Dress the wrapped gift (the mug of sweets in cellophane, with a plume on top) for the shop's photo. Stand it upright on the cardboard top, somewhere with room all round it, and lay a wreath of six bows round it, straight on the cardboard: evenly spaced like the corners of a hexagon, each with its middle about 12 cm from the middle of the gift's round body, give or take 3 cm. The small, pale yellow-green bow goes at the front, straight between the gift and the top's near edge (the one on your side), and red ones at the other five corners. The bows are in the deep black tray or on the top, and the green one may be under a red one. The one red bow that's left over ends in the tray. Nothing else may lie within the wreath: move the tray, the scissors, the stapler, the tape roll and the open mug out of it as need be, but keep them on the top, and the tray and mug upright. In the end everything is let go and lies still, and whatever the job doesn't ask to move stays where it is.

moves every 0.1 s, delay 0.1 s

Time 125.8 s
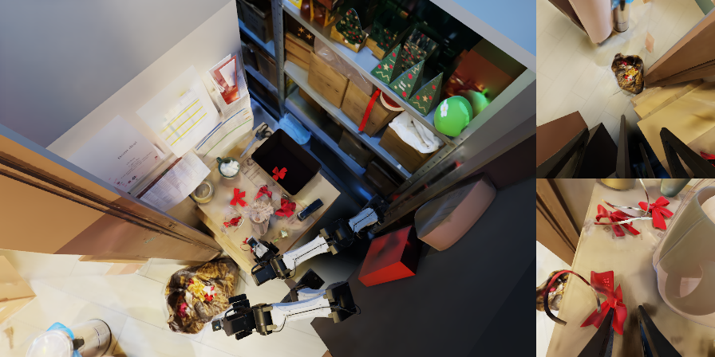C574 R487834271455568558571487570030 L463808201453587488476500597094

R541391500492498509500
R547401517489498507500
R552422526486496502500
R553437529484494498500
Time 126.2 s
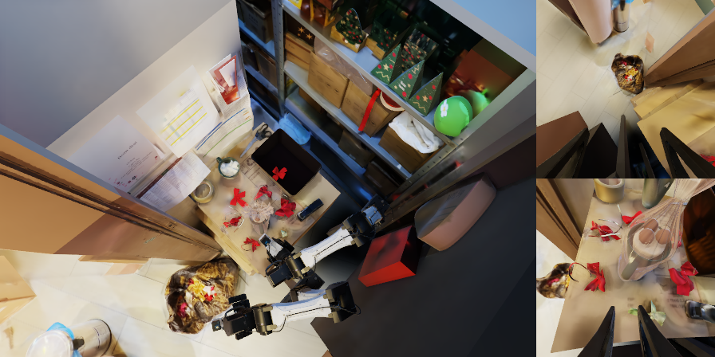C574 R502812272456573553568489572030 L463808201453587488476500597094

R554449528483492496500
R555454525483491496500
R553462521485491499500
R549468519488492501500
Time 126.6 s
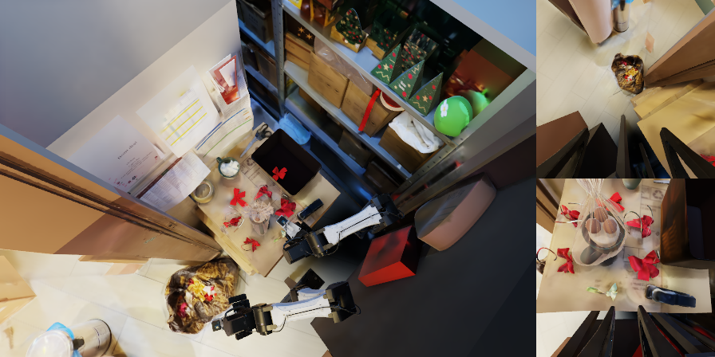C574 R521804284465585540565491576030 L463808201453587488476500597094

R534478512492494504500
R521485507495495507500
R506485500497496509500
R496480497497498511500
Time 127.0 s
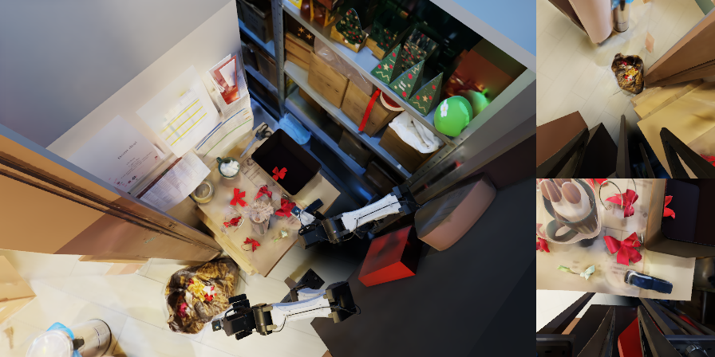C574 R536805291471590533561491579030 L463808201453587488476500597094

R488473496497499514500
R487471496497499514500
R488471497498499514500
R489471497498500514500
